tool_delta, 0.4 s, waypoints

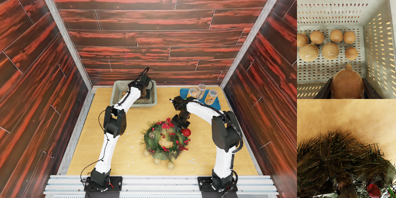R 177 825 422, -17 97 -18, 79 3 -62, 0. L -44 782 675, 5 86 51, 100 -4 -2, 48. Camera 892, -1 77 64, 100 1 0

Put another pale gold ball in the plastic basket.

R511506527495503500501 L501491540505502497494
